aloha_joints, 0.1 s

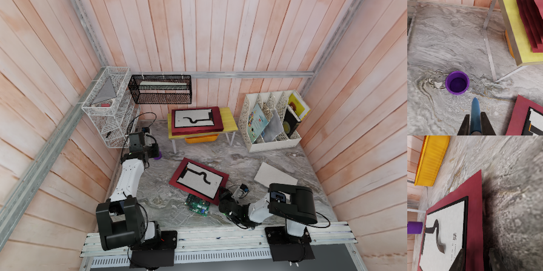R joints 72 108 26 38 49 97, 219 -27 21, 86 23 -45, -27 -55 -79, 25. L joints 9 80 58 -23 11 1, 391 331 180, 70 -9 -71, 1 -99 13, 11. Camera -104 103 896, 62 -4 -78, -4 -100 2
[0.155, 1.395, 1.005, -0.409, 0.193, 0.014, 0.12, 1.262, 1.878, 0.456, 0.667, 0.862, 1.699, 0.27]

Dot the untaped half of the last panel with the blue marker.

[0.212, 1.440, 1.002, -0.307, 0.247, 0.064, 0.04, 1.262, 1.878, 0.456, 0.667, 0.862, 1.699, 0.28]
